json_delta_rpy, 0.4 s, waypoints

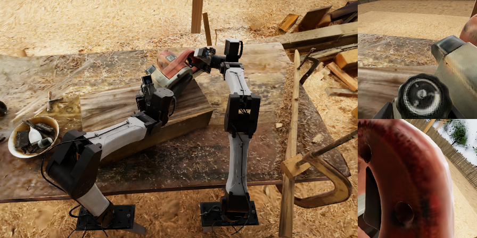R 626 -126 212, 45 88 -17, 76 -28 58, 50. L 435 75 205, 90 34 -27, 34 -94 -6, 62. Camera -101 -49 826, 54 -1 -84, -3 -100 -1

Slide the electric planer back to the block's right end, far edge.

{"right": {"position": {"x": 1.8, "y": 0.0, "z": -1.9}, "rotation": {"roll": -0.2, "pitch": 0.3, "yaw": -0.7}, "grip": 0.11}, "left": {"position": {"x": 8.3, "y": -5.0, "z": 8.4}, "rotation": {"roll": -1.8, "pitch": -2.8, "yaw": -1.1}, "grip": 0.65}}
